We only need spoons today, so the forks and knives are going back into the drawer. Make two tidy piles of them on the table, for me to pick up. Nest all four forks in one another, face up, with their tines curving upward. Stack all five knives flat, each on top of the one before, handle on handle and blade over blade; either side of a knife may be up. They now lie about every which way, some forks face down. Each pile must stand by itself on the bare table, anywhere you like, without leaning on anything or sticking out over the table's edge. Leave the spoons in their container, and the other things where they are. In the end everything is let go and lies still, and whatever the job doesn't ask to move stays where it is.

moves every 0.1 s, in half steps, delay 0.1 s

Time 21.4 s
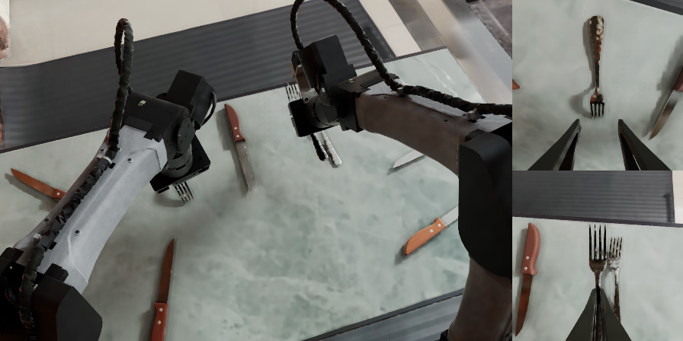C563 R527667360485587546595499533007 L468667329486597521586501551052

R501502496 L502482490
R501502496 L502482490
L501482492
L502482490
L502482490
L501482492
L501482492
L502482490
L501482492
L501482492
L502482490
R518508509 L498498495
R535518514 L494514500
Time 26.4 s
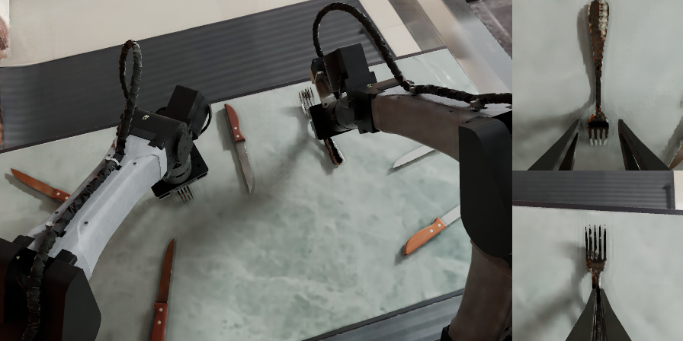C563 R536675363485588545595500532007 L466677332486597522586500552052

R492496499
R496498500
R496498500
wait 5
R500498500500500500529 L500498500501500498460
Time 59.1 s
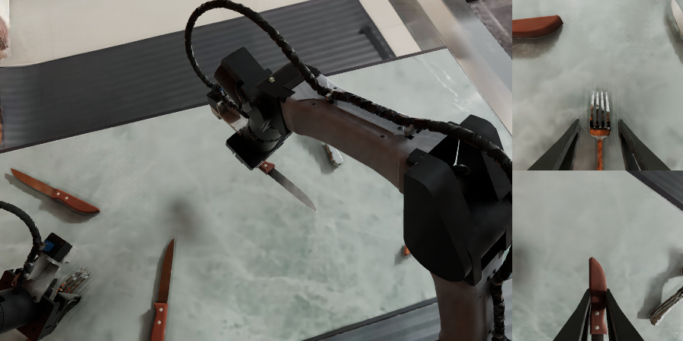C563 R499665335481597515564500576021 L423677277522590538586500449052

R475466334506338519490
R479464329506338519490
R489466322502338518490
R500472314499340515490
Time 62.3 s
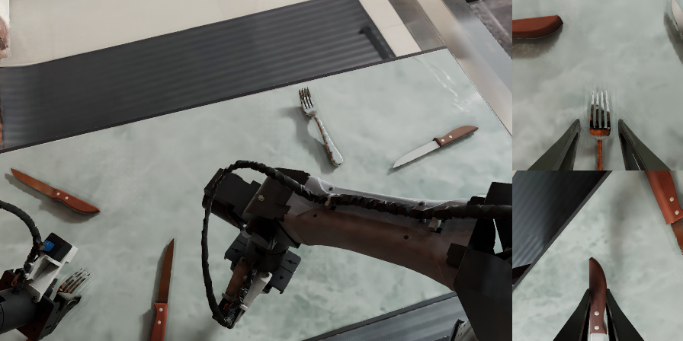C563 R500671278484595474415500553021 L423677277522590538586500449052

R502498484493498502490
R503498486
R503498493
R501496496
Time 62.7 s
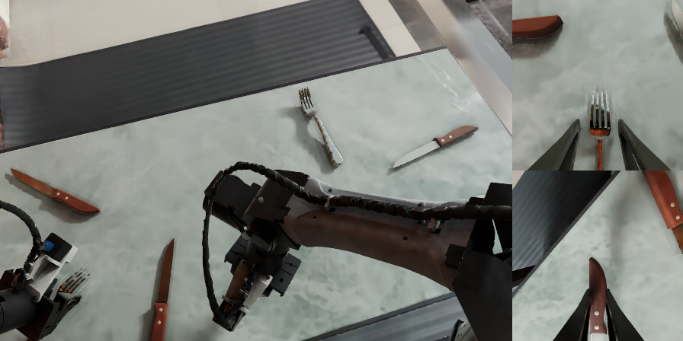C563 R500671276483594472415501553021 L423677277522590538586500449052

R501496496
R501496496
R501496496
R501496496
R503496499
R503496499
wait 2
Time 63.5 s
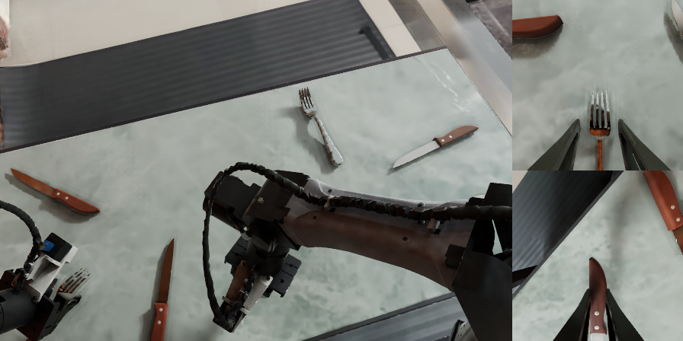C563 R500671275483594471415501552021 L423677277522590538586500449052

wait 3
R499510502
R499524502
R499534504
R495540507
R493538508
R493538508
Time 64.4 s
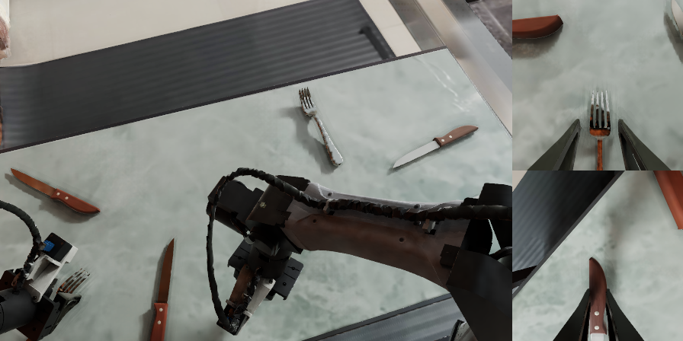C563 R501674275483594471415501552021 L423677277522590538586500449052

R493530508
R493522508
R495518507
R496516505
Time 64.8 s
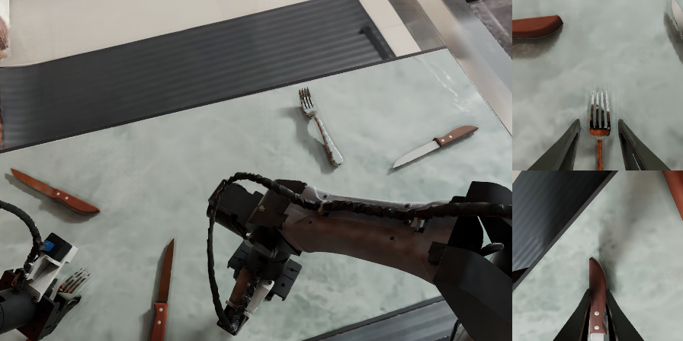C563 R501676275483594471415500552021 L423677277522590538586500449052

R498516506
R498516506
R498516506
R498516506
R498516506
R498516506
R499512504
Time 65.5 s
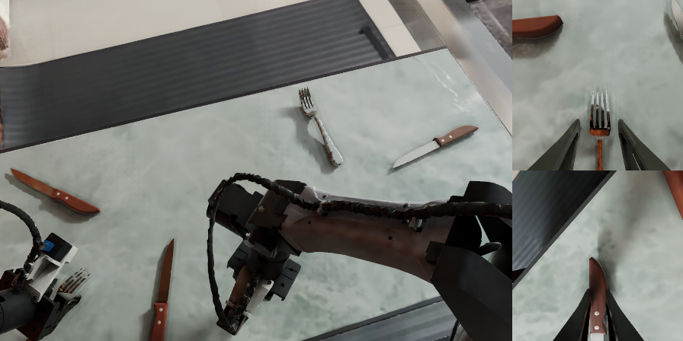C563 R501677275483594471415500552021 L423677277522590538586500449052

R499506502
hold
hold
hold
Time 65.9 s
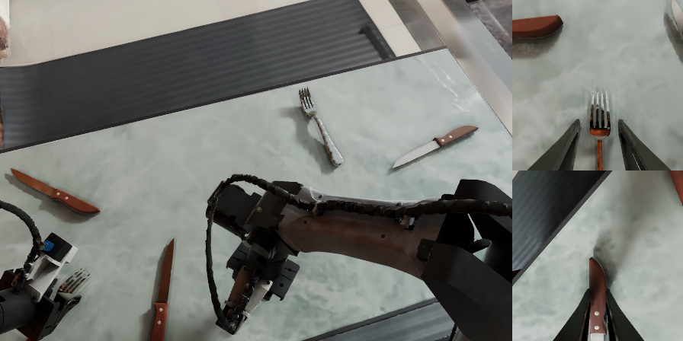C563 R500678275483594471415501552021 L423677277522590538586500449052

R500502500500500500529 L500500500500500500460
R500500500500500500529 L500500500500500500460
R500500500500500500524 L500500500500500500467
L500500500500500500476
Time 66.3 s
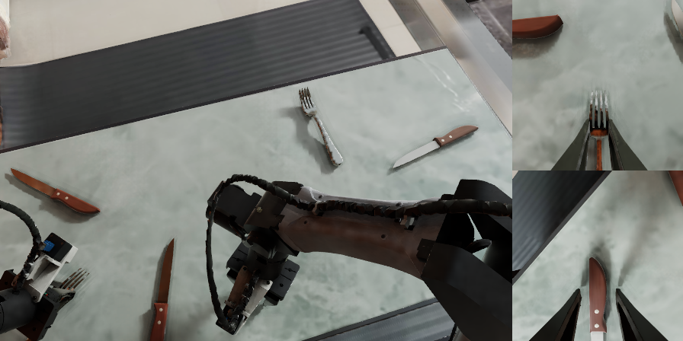C563 R500678275483594471415501552048 L423677277522590538586500449025

L500500500500500500476
L500500500500500500476
R499476504
R497450507
R484404520497510503494
R472362534495522507494
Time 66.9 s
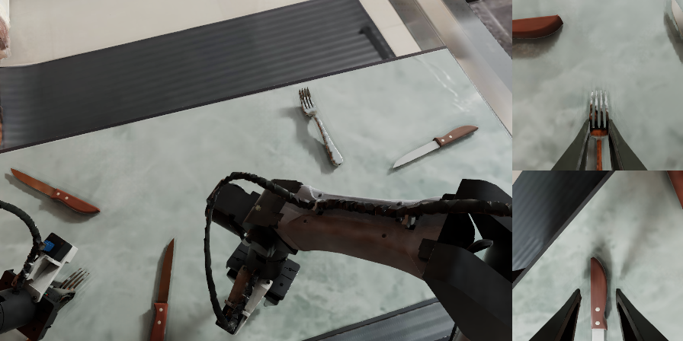C563 R500676276484594470415502552048 L423677277522590538586500449025

R449356549484560520500
R436368557473592526500
R429396556460614532500
R416410562455624539500
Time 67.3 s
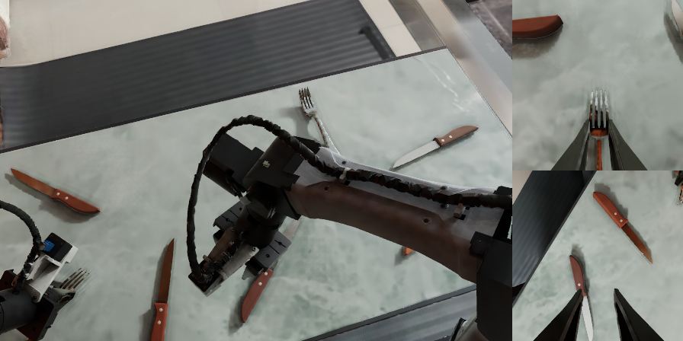C563 R492659284467590472432498573043 L423677277522590538586500449025

R414410563449618543500
R420408564444612547500
R427404567441600554500
R435402563439592560500
